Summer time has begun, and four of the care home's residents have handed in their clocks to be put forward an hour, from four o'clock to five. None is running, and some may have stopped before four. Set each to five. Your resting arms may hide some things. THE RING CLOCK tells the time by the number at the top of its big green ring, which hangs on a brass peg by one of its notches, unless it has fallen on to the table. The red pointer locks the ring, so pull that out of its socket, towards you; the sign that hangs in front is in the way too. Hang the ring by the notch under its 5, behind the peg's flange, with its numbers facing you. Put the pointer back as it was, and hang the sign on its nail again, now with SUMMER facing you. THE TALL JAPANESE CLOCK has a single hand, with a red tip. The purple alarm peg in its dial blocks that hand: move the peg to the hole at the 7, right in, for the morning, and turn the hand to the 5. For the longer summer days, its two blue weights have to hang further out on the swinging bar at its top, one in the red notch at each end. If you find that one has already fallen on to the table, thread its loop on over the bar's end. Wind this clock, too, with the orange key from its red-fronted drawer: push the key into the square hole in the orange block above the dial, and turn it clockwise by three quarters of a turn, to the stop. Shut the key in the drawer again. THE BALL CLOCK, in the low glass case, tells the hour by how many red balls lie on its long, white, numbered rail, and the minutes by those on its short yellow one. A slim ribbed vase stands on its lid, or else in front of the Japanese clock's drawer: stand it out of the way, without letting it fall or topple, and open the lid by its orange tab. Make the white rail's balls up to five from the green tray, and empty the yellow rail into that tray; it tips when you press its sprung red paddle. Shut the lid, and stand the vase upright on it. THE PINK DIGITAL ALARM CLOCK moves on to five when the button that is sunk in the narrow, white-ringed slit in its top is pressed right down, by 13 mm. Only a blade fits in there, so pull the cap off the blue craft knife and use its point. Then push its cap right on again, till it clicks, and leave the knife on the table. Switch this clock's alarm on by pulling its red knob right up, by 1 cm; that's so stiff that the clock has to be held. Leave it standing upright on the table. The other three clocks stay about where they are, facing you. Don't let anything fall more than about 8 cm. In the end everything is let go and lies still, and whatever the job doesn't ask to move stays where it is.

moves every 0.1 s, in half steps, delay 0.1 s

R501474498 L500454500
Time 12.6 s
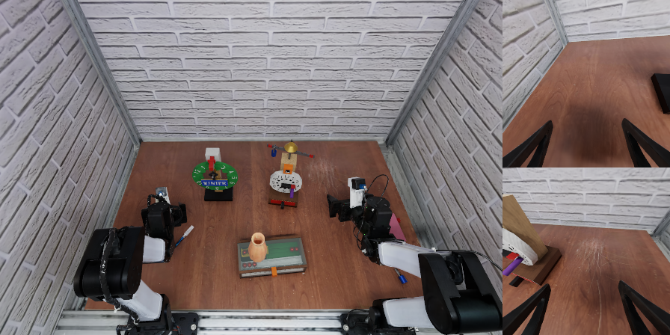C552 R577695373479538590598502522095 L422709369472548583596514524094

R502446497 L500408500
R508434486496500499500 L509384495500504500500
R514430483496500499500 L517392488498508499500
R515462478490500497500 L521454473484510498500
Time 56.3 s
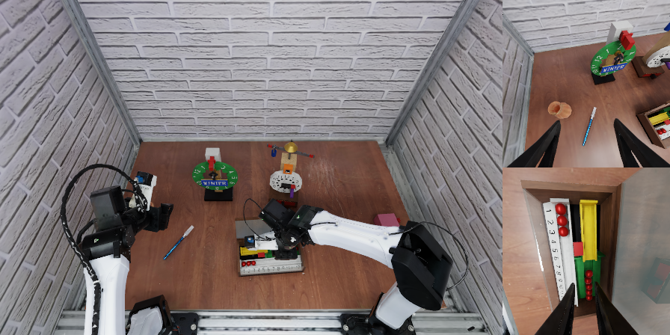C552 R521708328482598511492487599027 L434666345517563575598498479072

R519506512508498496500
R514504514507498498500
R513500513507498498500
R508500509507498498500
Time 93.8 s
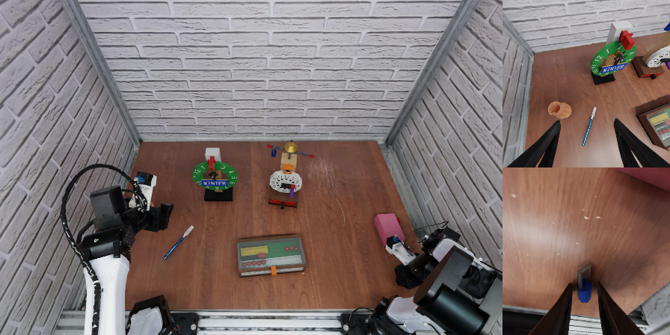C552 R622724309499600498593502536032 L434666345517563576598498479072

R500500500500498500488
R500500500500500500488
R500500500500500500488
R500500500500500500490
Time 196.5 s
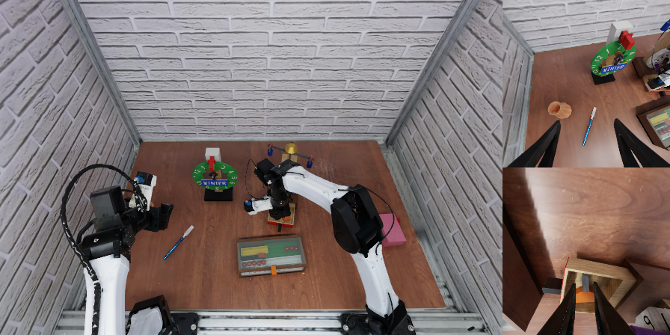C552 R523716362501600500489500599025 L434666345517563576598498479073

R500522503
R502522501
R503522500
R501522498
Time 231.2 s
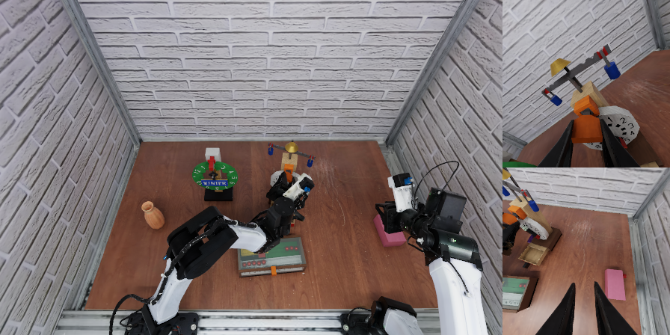C552 R593667345483564575598500522026 L531678380518502598572567485034

L498502499521500613500
L497502500521498613500
L498502499521498613500
L498502499521498613500
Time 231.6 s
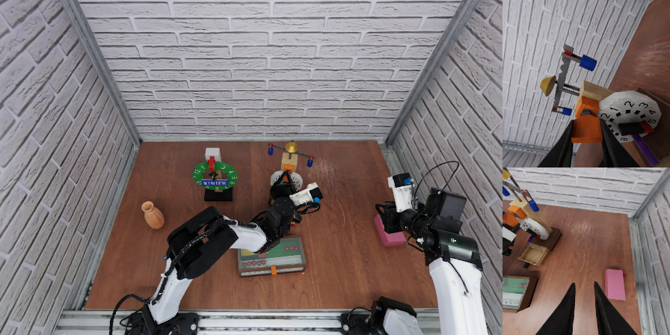C552 R593667345483564575598500522026 L531678380518502598526596493034

L497502500521498613500
L497500500515498581500
L497500500509498550500
L497500500504498524500
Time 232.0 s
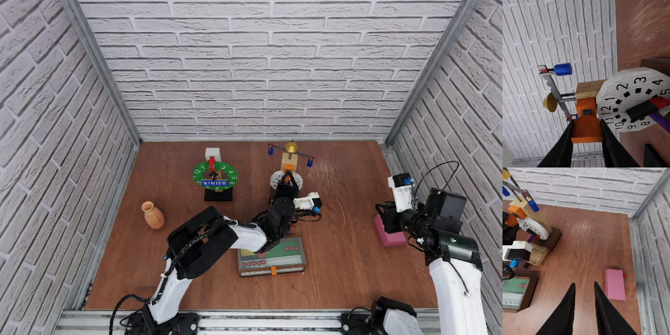C552 R593667345483564575598500522026 L532678380518502598484599501034

L496500502502498514500
L496498502501498511500
L497500500503498510500
L497500500501498508500
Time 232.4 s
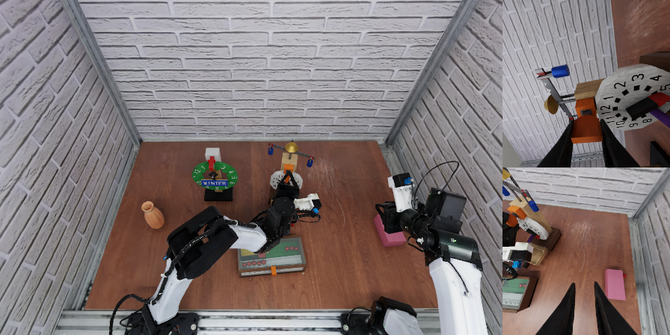C552 R593667345483564575598500522026 L532678380518502598480598502034

hold
hold
hold
hold
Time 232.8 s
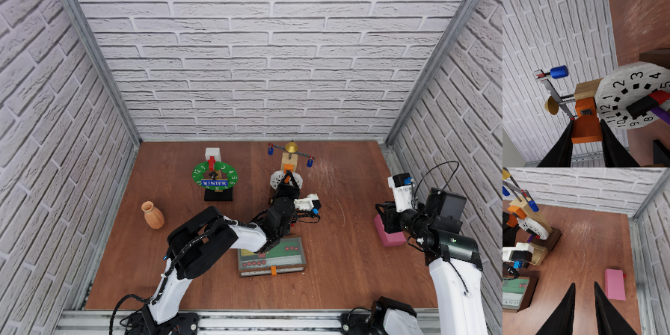C552 R593667345483564575598500522026 L531678380518502598478597502034

L497498500499498492509
L497500500498498483500
L497500500497498485500
L497500500497498485500
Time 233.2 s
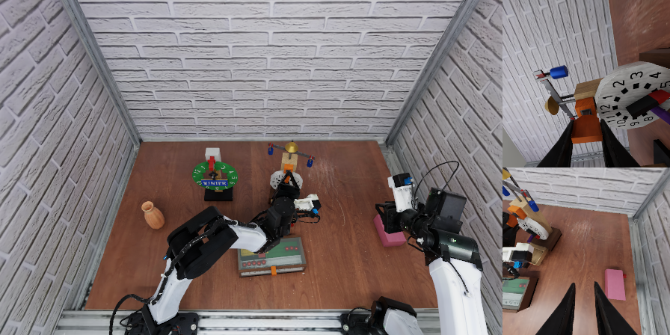C552 R593667345483564575598500522026 L531678380518502598478597502035

L497500498497498485500
L497498495497498485500
L495500493497498485500
L493500492497498485500
L493500489497498485500
L493500487497498485500
L491500488497498485500
L493500489497498485500
L495500491497498485500
L495500491497498485500
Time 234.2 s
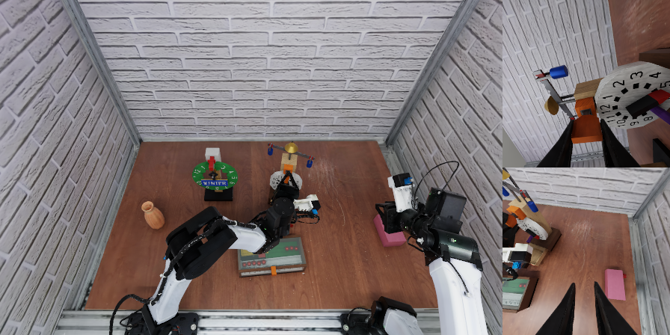C552 R593667345483564575598500522026 L531678380518502598478597502035

L495500491497498485500
L496498492498498486500
L498500496499498489500
L499500502500498490500
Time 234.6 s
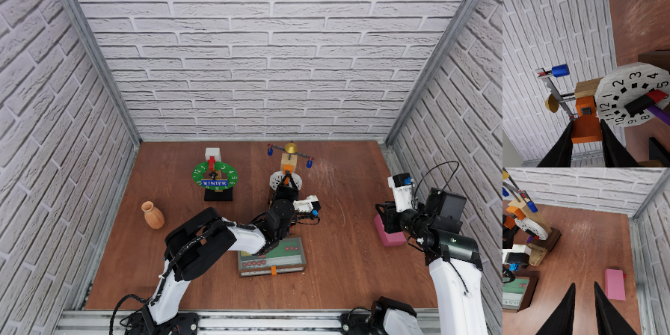C552 R593667345483564575598500522026 L531678378518502598481598501035

L499498504501500493500
L499498504
L499498504
hold
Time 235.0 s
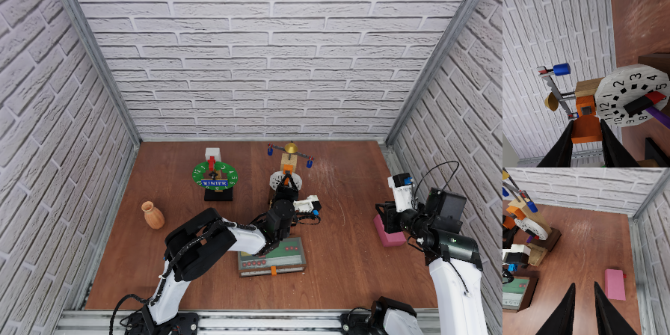C552 R593667345483564575598500522026 L531678378517502598484599500035

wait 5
L502500497
L501500493
L501500488
L500500487
L497500485
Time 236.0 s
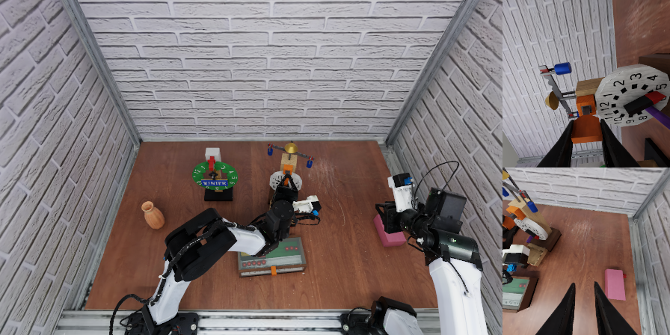C552 R593667345483564575598500522026 L530678377518501598485599501035

L497500485
L496500482
L496498482
L496498479
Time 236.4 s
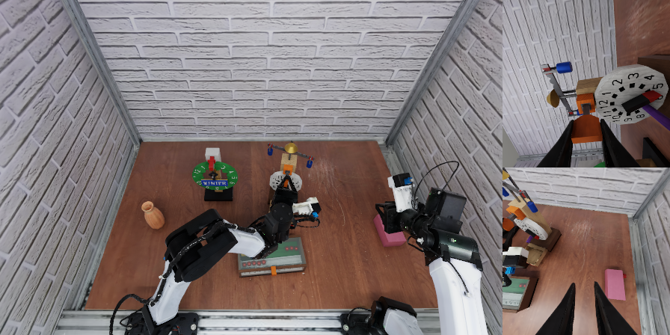C552 R593667345483564575598500522026 L530679376518500598487599502035

L496498476496498505500
L495498473498498506500
L497498475498498506500
L500496474
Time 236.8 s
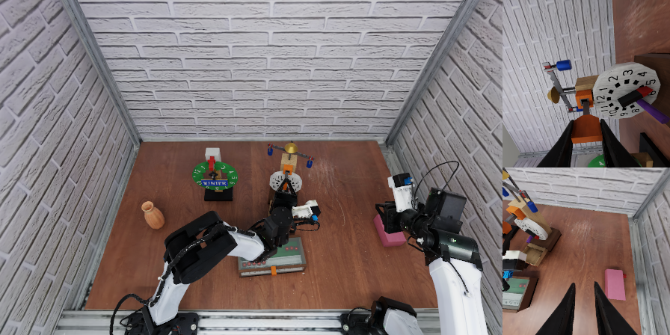C552 R593667345483564575598500522026 L529680373516502599485599501035

L503486474
L505480474
L507476478
L510474485501506498500
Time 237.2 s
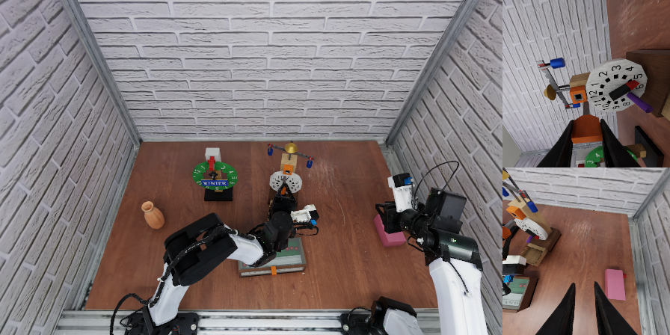C552 R593667345483564575598500522026 L528681370515503599483599500035

L509476489501506498500
L510478490501506498500
L510480490
L510480490
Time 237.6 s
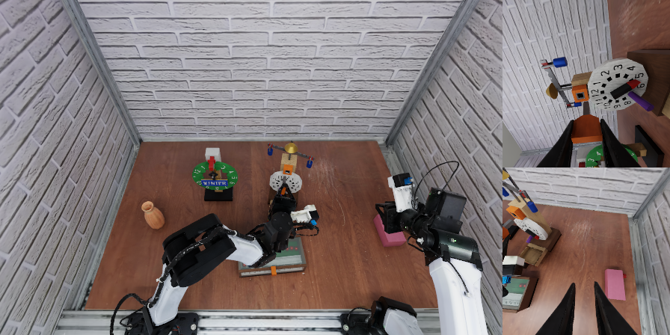C552 R593667345483564575598500522026 L528680370515502599484599500035

L509484492
L508492493
L505502497
L506508499
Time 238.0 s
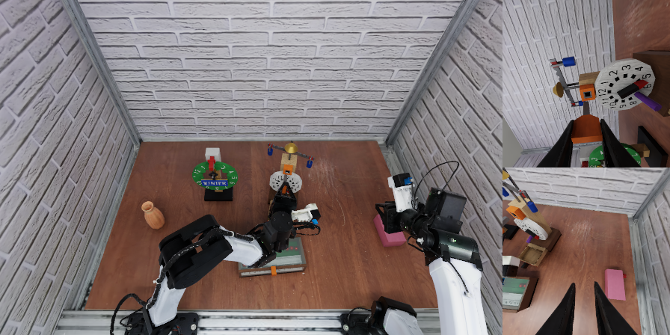C552 R593667345483564575598500522026 L528678369516501599485599501035

L503506500
L503504500
hold
hold
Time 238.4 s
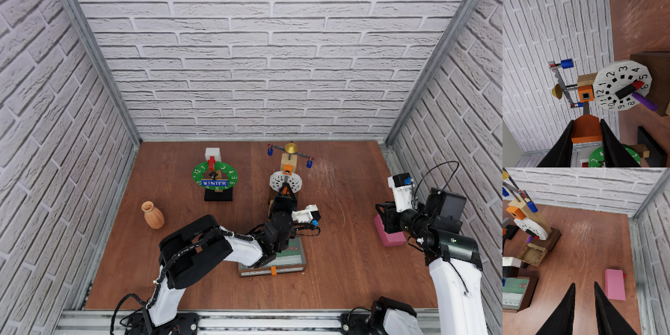C552 R593667345483564575598500522026 L529678369517502599484599501035

hold
L500500500495500468505
L500500500490500436500
L500500500483500408500
L500500500480500393500
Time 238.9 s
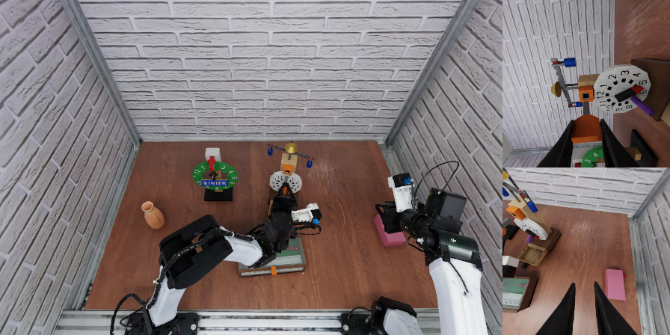C552 R593667345483564575598500522026 L529678369517502599504600497034

L500500500479500384500
L500500500479500381500
L500500500480500396500
L500500500484500411500
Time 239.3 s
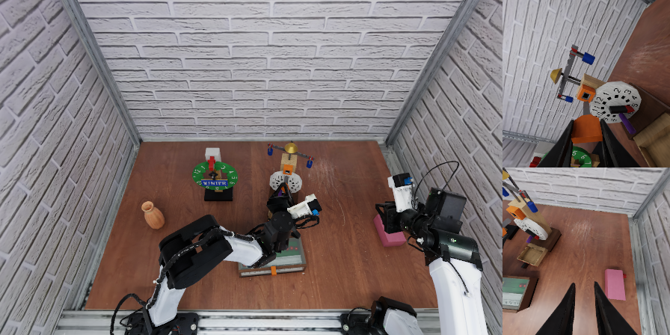C552 R593667345483564575598500522026 L528678369517502598554584489034

L500500500485500425500
L499500502488498432500
L499500502490498436500
L499500502488498437500
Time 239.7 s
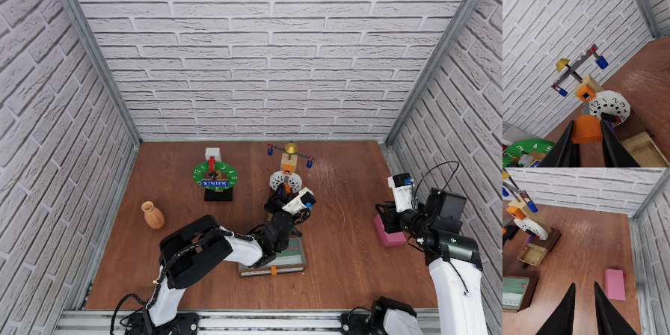C552 R593667345483564575598500522026 L528678369518503598578560484034

L499500502490498439500
L499500502489498440500
L499500502489498440500
L499500502489498440500
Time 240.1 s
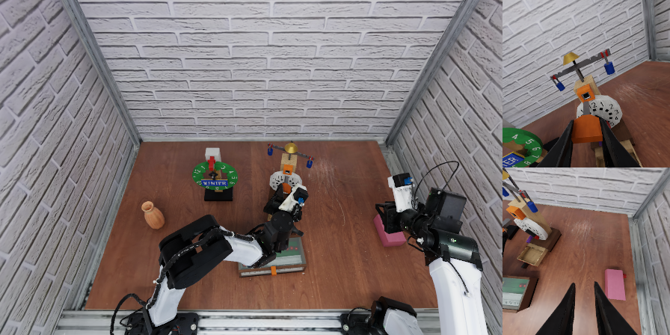C552 R593667345483564575598500522026 L528678369518503598592536482034

L500502500487502442500
L500502500485506445500
L500506497481520462500
L498508496478530480500
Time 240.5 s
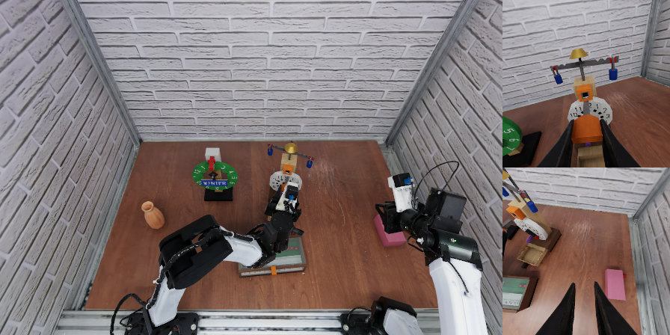C552 R593667345483564575598500522026 L529679368522504597597511478034

L498506496477540494500
L497510500476542504500
L501520498476546514500
L506530492475548519500
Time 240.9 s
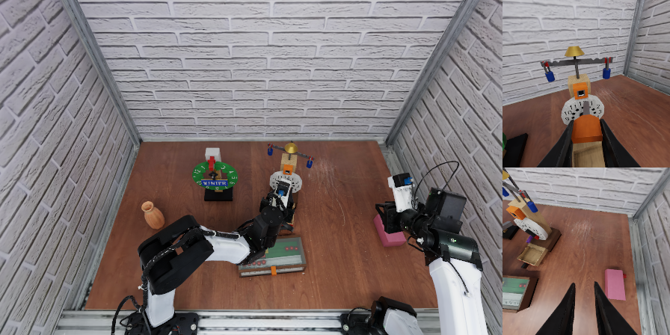C552 R593667345483564575598500522026 L527678368540513591591506459034

L507534488475550521500
L506532487475552521500
L504532485477552523500
L505530484477552523500
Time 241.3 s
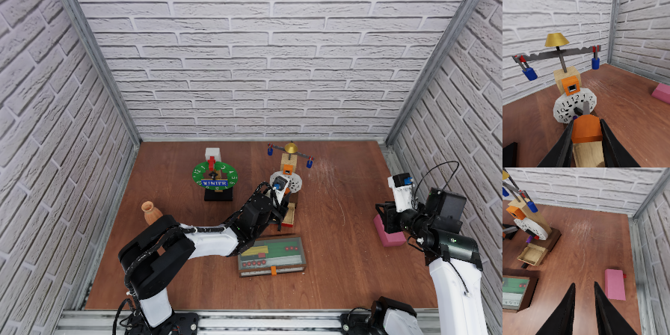C552 R593667345483564575598500522026 L527681367558528577579506438034

L506532482480554522500
L510526485481554521500
L508528486484552518500
L508534486485550516500
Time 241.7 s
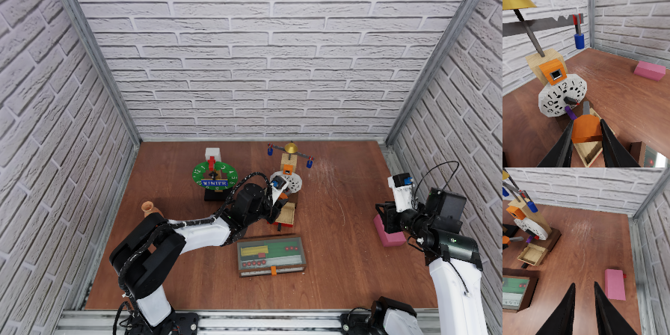C552 R593667345483564575598500522026 L527687365570542557561504421034

L507550485485548516500
L506564487485544516500
L503570490485538516500
L502562494489528511500
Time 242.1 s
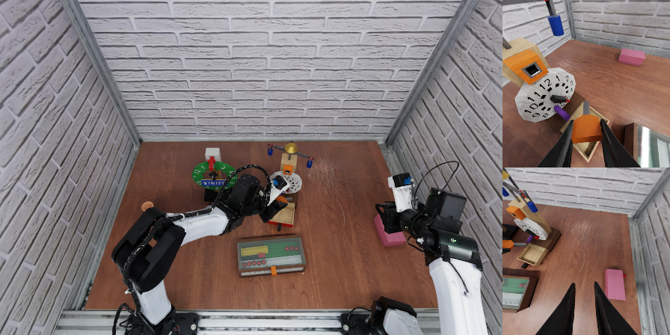C552 R593667345483564575598500522026 L527693363577551538544501410034

L504546498495520506500
L503534502498512503500
L502528507500508503500
L500526510500506503500
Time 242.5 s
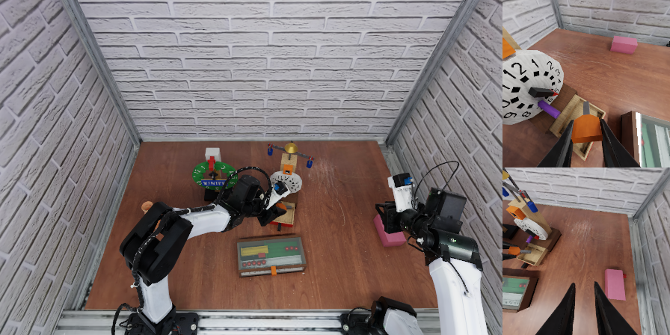C552 R593667345483564575598500522026 L527699361578554531537499407034

L500528513
L499530514
L498526516
L498518516
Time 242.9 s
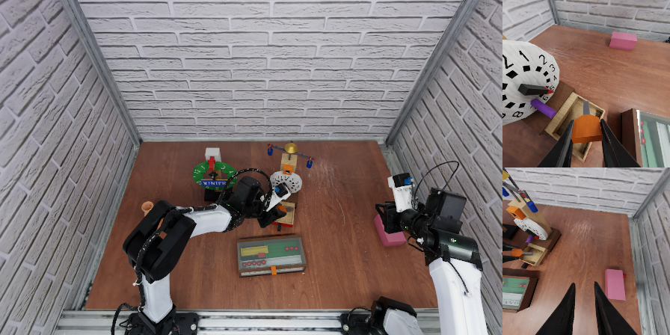C552 R593667345483564575598500522026 L527702361578555529536498407034

L499512514
L499512514
L497514513
L499512512
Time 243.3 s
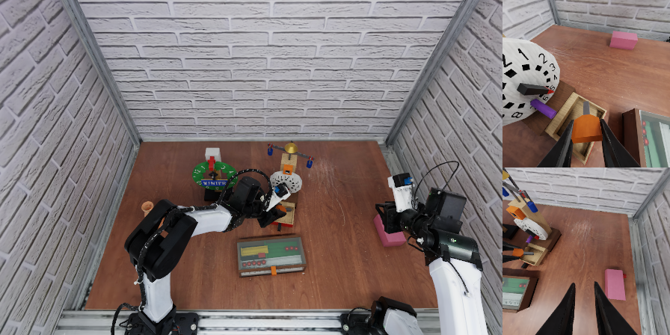C552 R593667345483564575598500522026 L527703362578555529536499407034

L499504507
L503496505
L503492502
L502494504
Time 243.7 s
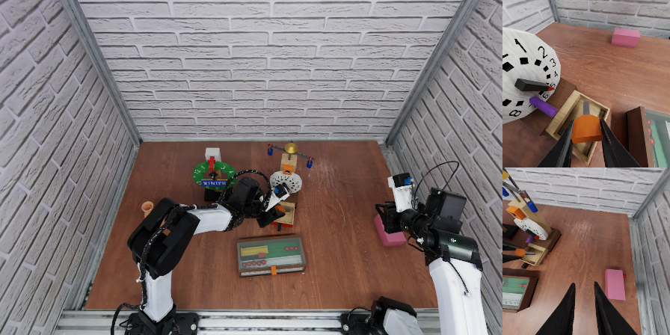C552 R593667345483564575598500522026 L527704362578555529535499406034

L502496501
L502496501
hold
hold
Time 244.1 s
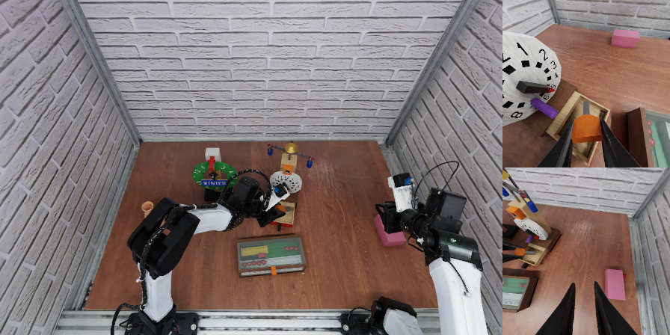C552 R593667345483564575598500522026 L527703363578555529535500406034

L499512502506508502500
L498524503512514504500
L495530503516516505500
L496532502512512504500
L498524499510508503500
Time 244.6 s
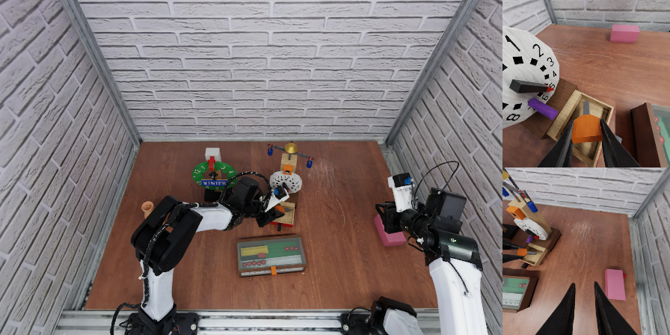C552 R593667345483564575598500522026 L527707364579555528530505405034

L501520496506506502500
L498524493
L496528492
L496530492
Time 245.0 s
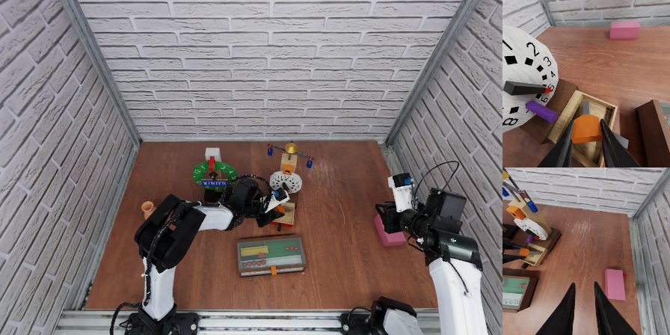C552 R593667345483564575598500522026 L527708364580554528528509404034

L495526491
L494522488
L494518488
L493518487
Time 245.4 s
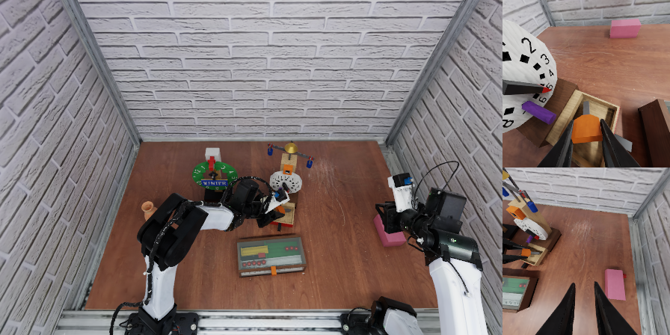C552 R593667345483564575598500522026 L528709365580553528528510404034

L493520487
L493520487
L494518488
L496512492
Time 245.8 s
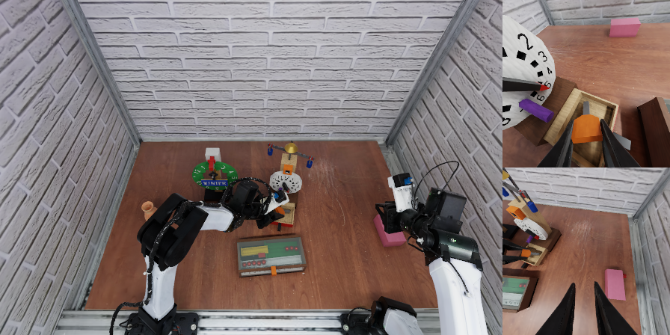C552 R593667345483564575598500522026 L527711364579554528527509404034

L498506496
hold
hold
hold
L500500500500500500514
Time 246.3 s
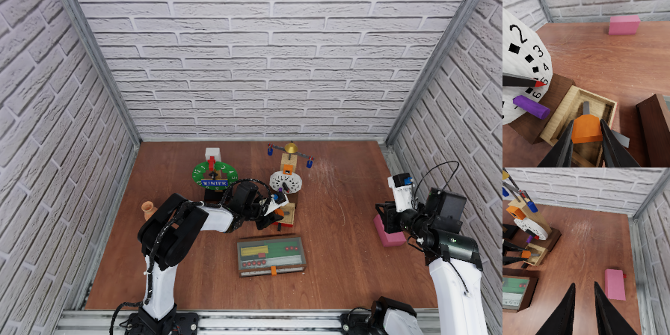C552 R593667345483564575598500522026 L527711363579555527527508404034

L500500500500500500514
L498502499500500500509
hold
hold
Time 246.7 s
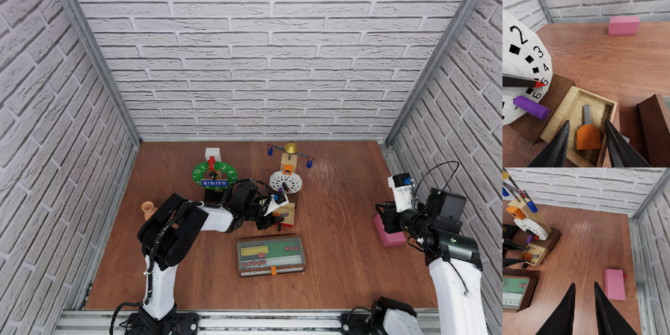C552 R593667345483564575598500522026 L527711363579554527527508404047

hold
L490486497
L479474494
L471460492
L465444490
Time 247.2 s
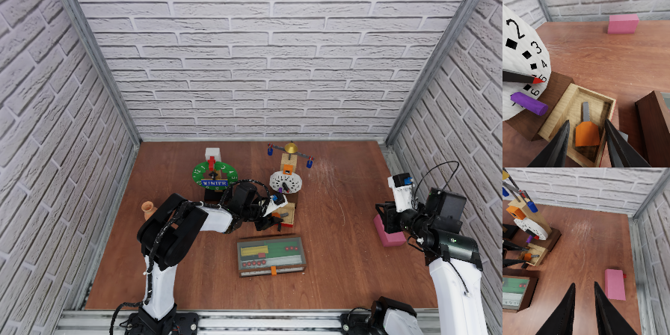C552 R593667345483564575598500522026 L524712362579555527527507404047

L478446493
L488460493
L496478492
L496488492
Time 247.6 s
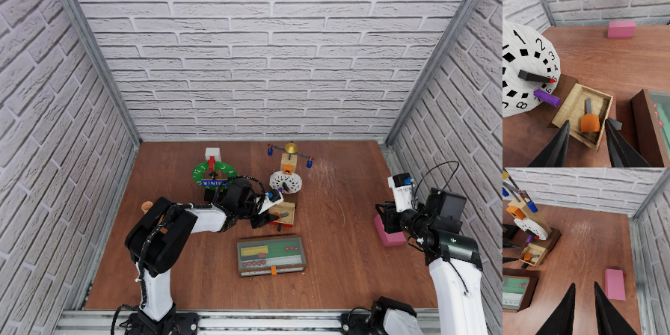C552 R593667345483564575598500522026 L522707362579554527527508404047

L497486495
L498484496
L498484496
L500484500
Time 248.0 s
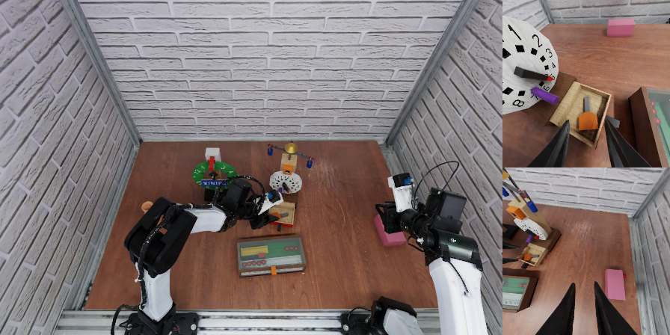C552 R593667345483564575598500522026 L522706362579555527527508404047

L500490500
hold
hold
hold
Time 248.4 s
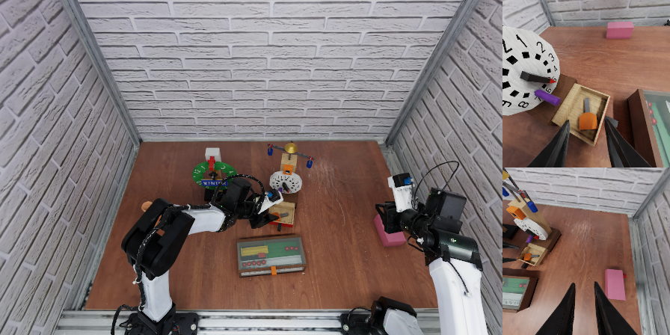C552 R593667345483564575598500522026 L522705361579555527527508404047

hold
L497508485491496511495
L492518468483492525495
L487526459477488535490
L489528453476486540490
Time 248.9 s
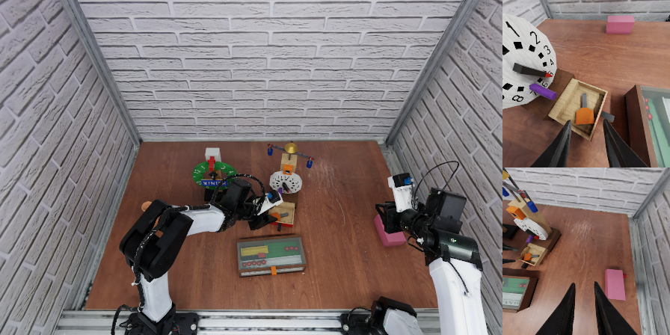C552 R593667345483564575598500522026 L520707357574562524528504404040

L488536463479484537490
L485542473482484532490
L487554487487486523490
L491562498493490515490
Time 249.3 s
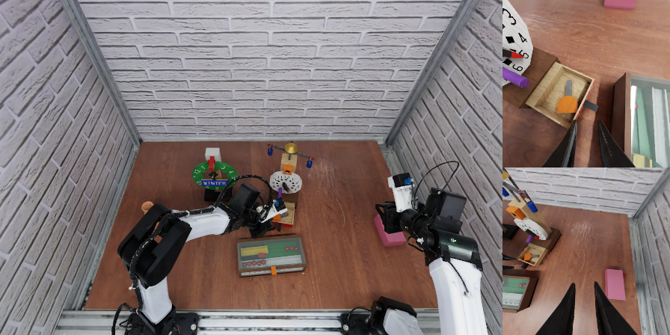C552 R593667345483564575598500522026 L519711351563574521531500405024

L496552505495492509490
L499546502497494508490
L504532521500494500492
L509522543503494492494
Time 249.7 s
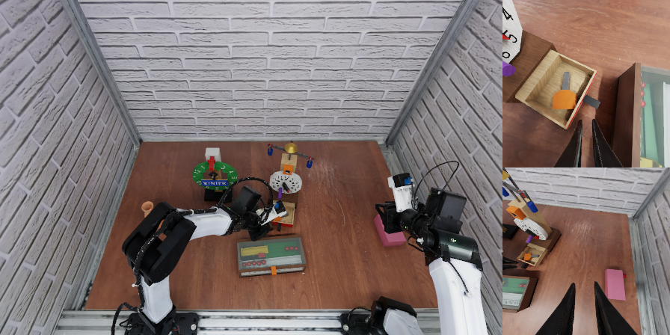C552 R593667345483564575598500522026 L518715352562576521532500405009

L513522558504496488495
L517514569504496485495
L522502576508498481500
L526498577509500479500
